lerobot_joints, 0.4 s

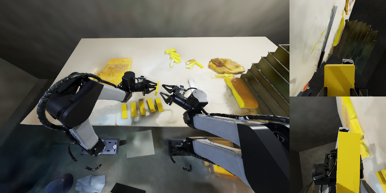R joints 2 81 11 60 -46 97, 304 -118 153, 66 74 -12, -26 8 -96, 60. L joints -28 115 50 50 50 -94, 348 -82 126, 18 -97 -17, 30 -11 95, 28. Camera 45 -15 571, 46 1 -89, 0 -100 -1
{"right_j1.pos": 1.9, "right_j2.pos": 80.7, "right_j3.pos": 11.4, "right_j4.pos": 60.0, "right_j5.pos": -45.8, "right_j6.pos": 97.3, "right_grip.pos": 64, "left_j1.pos": -28.1, "left_j2.pos": 114.8, "left_j3.pos": 49.7, "left_j4.pos": 49.7, "left_j5.pos": 50.4, "left_j6.pos": -93.8, "left_grip.pos": 30}

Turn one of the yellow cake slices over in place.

{"right_j1.pos": -31.4, "right_j2.pos": 70.7, "right_j3.pos": 13.8, "right_j4.pos": 35.8, "right_j5.pos": -67.5, "right_j6.pos": 85.9, "right_grip.pos": 64, "left_j1.pos": -41.5, "left_j2.pos": 108.1, "left_j3.pos": 68.3, "left_j4.pos": -9.0, "left_j5.pos": 17.0, "left_j6.pos": -68.3, "left_grip.pos": 19}
